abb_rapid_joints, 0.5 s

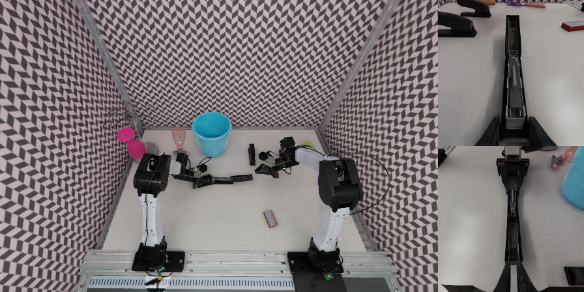R joints 7 113 76 -42 -56 -77, 365 -116 102, -1 84 -55, 100 1 0, 8. L joints -5 127 66 -14 67 75, 365 112 13, 0 -93 -38, -100 0 2, 31. Camera -120 53 885, 64 2 -77, 1 -100 -2
T_ROB_R: MoveAbsJ [7.5,113.4,75.7,-41.5,-56.0,-77.4], vmax, fine, tool0;
T_ROB_R: g_MoveTo 8.2;
T_ROB_L: MoveAbsJ [-5.3,127.5,65.9,-14.3,67.0,74.7], vmax, fine, tool0;
T_ROB_L: g_MoveTo 31.3;

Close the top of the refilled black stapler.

T_ROB_R: MoveAbsJ [5.6,123.2,69.6,-27.1,-60.6,-79.3], vmax, fine, tool0;
T_ROB_R: g_MoveTo 7.4;
T_ROB_L: g_MoveTo 18.8;
